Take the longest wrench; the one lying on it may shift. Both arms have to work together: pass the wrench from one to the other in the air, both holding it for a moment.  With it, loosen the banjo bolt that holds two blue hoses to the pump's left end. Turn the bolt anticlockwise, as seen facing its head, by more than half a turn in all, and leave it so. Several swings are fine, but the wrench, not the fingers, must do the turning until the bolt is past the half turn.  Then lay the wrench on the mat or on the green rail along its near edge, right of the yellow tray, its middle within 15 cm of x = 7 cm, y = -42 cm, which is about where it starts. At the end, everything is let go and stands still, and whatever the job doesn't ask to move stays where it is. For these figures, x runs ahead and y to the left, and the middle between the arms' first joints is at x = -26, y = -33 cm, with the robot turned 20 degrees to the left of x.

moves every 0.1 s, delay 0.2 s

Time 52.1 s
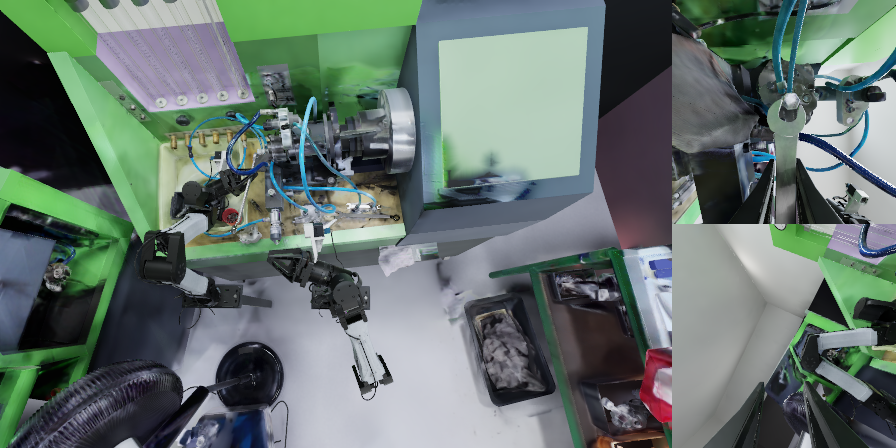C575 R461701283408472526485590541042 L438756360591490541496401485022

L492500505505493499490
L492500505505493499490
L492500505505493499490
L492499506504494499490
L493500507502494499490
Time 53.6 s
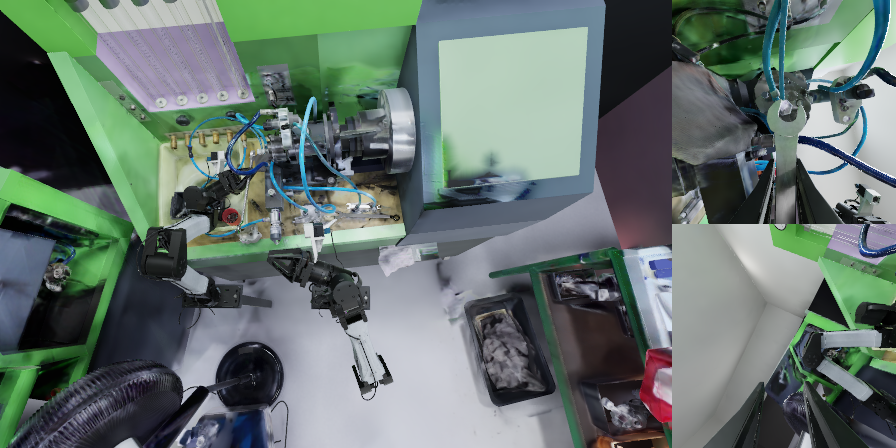C575 R461701283408472526485590541042 L436756361587486547496403478022

L501500498
L501499498
hold
hold
hold
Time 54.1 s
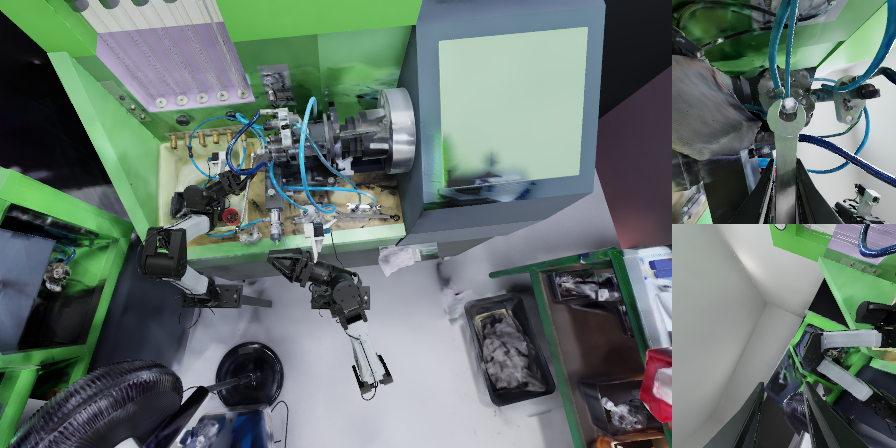C575 R461701283408472526485590541042 L436757361588487546497402480022

hold
hold
L503498501503500501490
L505498501505501501490
L506497501505501501490
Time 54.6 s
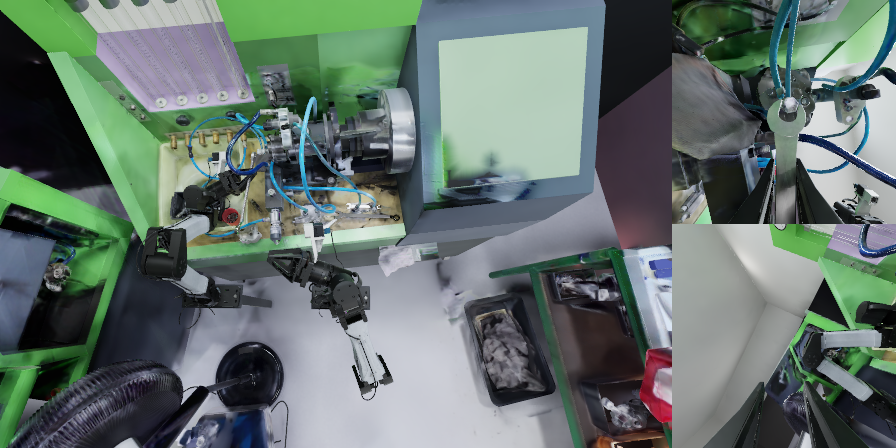C575 R461701283408472526485590541042 L436756361588487546496402480022

L507496502505500501490
L507494501504500501490
L507492500503500501490
L506489500
L506486500
L507484498
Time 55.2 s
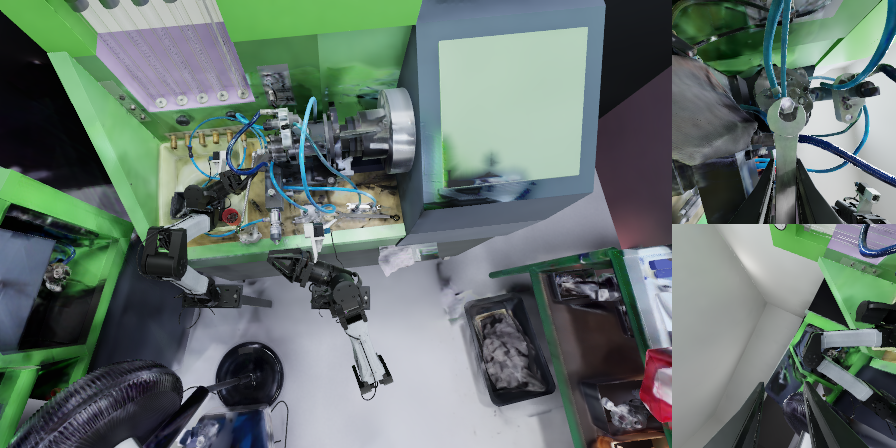C575 R461701283408472526485590541042 L437756361588487545497402479022

L507482497504500501490
L508483497505500501490
L510485497506501501490
L510489497507501501490
L509492497507501501490
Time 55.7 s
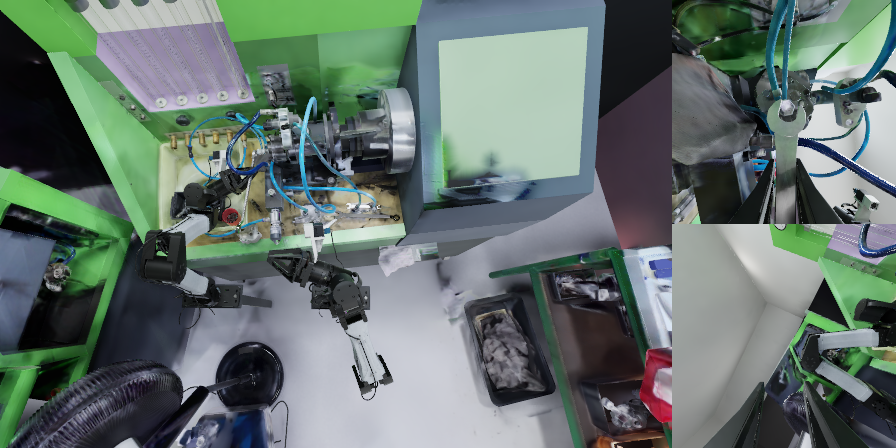C575 R461701283408472526485590541042 L437755362587489547497402482022

L508493497507502501490
L508496497507502501490
L508499497507502501490
L508500497507502501490
L508501498506503501490
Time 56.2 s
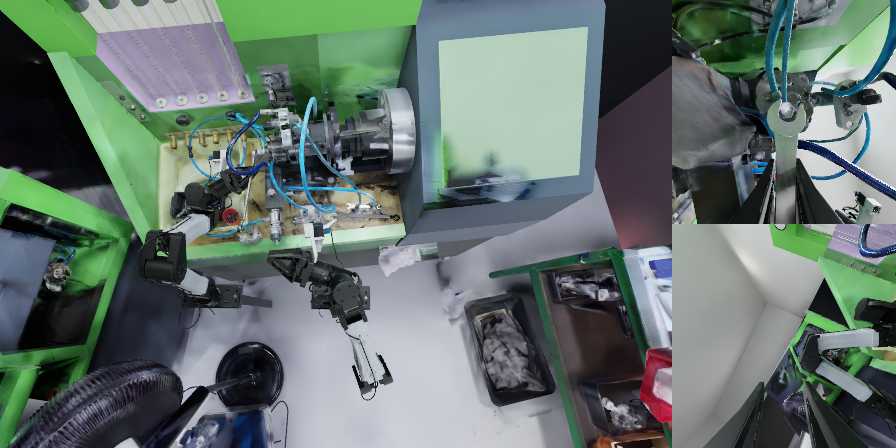C575 R461701283408472526485590541042 L438755362587488548497402481022

L507501498506503501490
L507500498505503501490
L506499498505502501490
L505498499504501501490
L505498499504501501490
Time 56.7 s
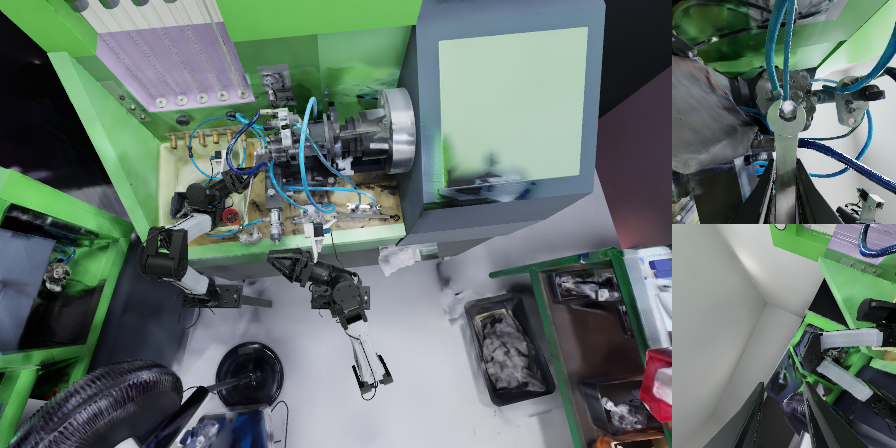C575 R461701283408472526485590541042 L439756362588487546497402479022

L505498499504501501490
L504498500504501501490
L503497500503501500490
L503497499
L502498498
L502498498
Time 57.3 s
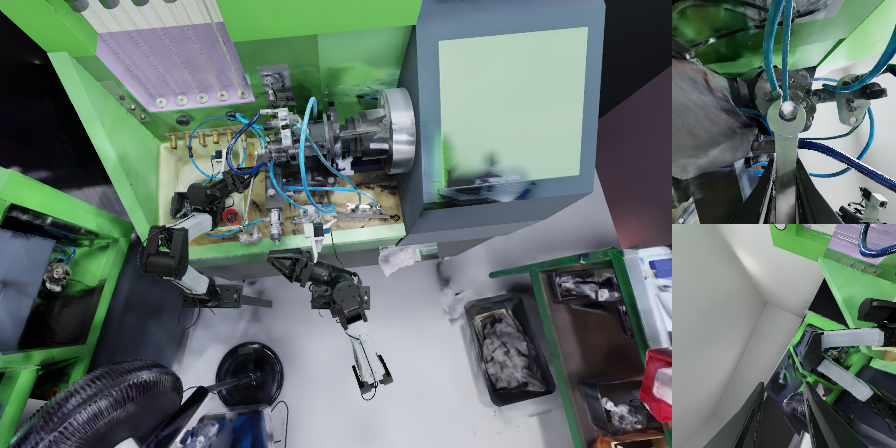C575 R461701283408472526485590541042 L439756362588487546498403477022

L502498498
L502498498
L502498498
L501498500
L501497501501500501490
L501496502499500500490
L501494503497500500490
L500491502489500499490
L500488500481500498490
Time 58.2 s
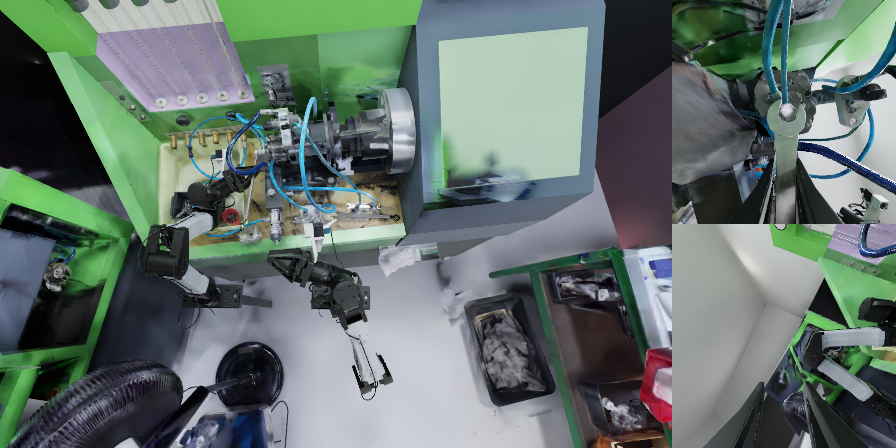C575 R461701283408472526485590541042 L439756363587487547497403477022

L500485500473500497490
L500484501470500496490
L500483502468500495490
L500482502466500494490
L500482503465500494490
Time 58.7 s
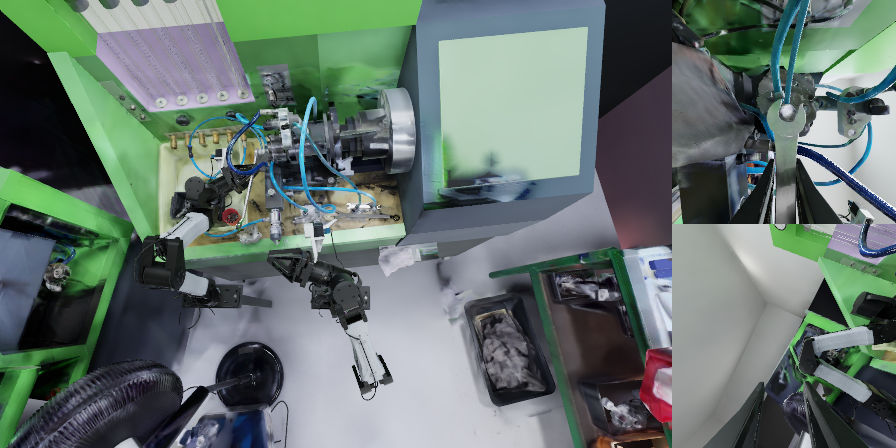C575 R461701283408472526485590541042 L439753363588497548497400499022

L500482504465499494490
L500482505465499494490
L500483506465498495490
L500483507465498496490
L500484507466497497490
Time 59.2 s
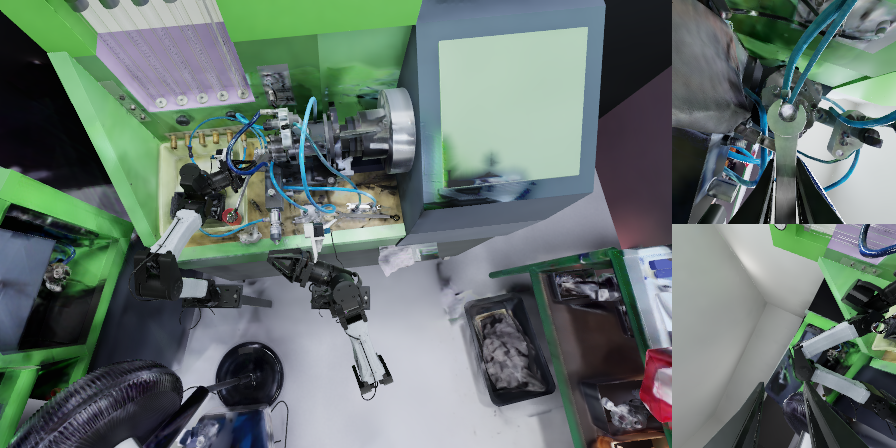C575 R461701283408472526485590541042 L439748363589510545493406535022

L500485508467498497490
L499486509468498498490
L499487510469498498490
L499488510470499498490
L498490511471499498490
